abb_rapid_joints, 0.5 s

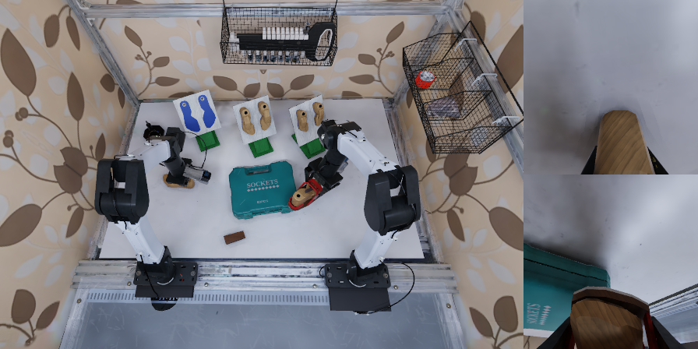R joints 14 104 78 -75 -19 64, 268 -181 111, -24 28 -93, -78 -63 1, 61. L joints -3 108 68 -50 0 97, 332 289 30, 1 0 -100, -99 17 -1, 34. Camera -122 -27 947, 47 3 -88, 1 -100 -2
T_ROB_R: MoveAbsJ [14.2,103.6,78.4,-74.5,-19.1,64.3], vmax, fine, tool0;
T_ROB_R: g_MoveTo 61.0;
T_ROB_L: MoveAbsJ [-3.4,108.2,68.3,-49.5,0.2,96.8], vmax, fine, tool0;
T_ROB_L: g_MoveTo 33.8;

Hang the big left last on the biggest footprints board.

T_ROB_R: g_MoveTo 20.4;
T_ROB_L: MoveAbsJ [-2.3,102.5,72.0,-55.9,1.2,92.3], vmax, fine, tool0;
T_ROB_L: g_MoveTo 0.0;
